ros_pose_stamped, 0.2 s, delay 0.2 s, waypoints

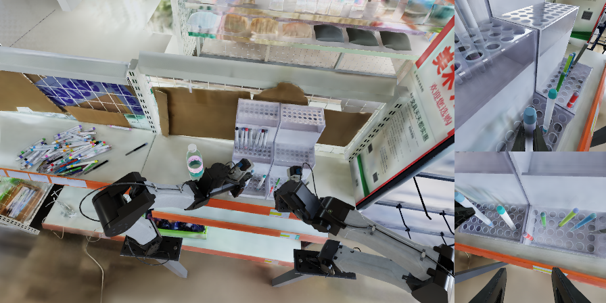R 185 -135 147, 61 23 -76, 14 -97 -19, 48. L 257 -19 126, 54 -76 -36, -82 -58 -1, 9. Camera -157 44 926, 54 3 -84, 9 -100 2
right_pose: {position: {x: 0.1852, y: -0.1354, z: 0.1473}, orientation: {x: -0.938, y: -0.035, z: -0.327, w: 0.112}}
right_gripper: {position: 0.0482}
left_pose: {position: {x: 0.2567, y: -0.0189, z: 0.1261}, orientation: {x: 0.731, y: -0.382, z: 0.503, w: 0.259}}
left_gripper: {position: 0.0094}

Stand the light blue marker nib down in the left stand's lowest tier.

right_pose: {position: {x: 0.1849, y: -0.1353, z: 0.1470}, orientation: {x: -0.937, y: -0.036, z: -0.328, w: 0.112}}
right_gripper: {position: 0.0487}
left_pose: {position: {x: 0.2567, y: -0.0179, z: 0.1248}, orientation: {x: 0.729, y: -0.378, z: 0.506, w: 0.263}}
left_gripper: {position: 0.0028}
